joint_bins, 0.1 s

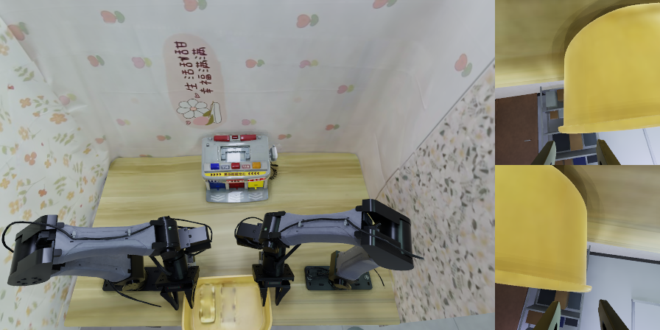R joints 75 85 48 -62 -45 63, -70 -90 86, -72 7 -69, 5 -99 -16, 35. L joints -75 66 35 -62 47 -73, -77 142 84, -71 -14 -69, 6 -99 14, 38. Camera -163 -25 898, 55 -1 -84, -1 -100 0

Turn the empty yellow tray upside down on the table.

128 128 128 128 128 128 101 128 127 128 128 128 128 103
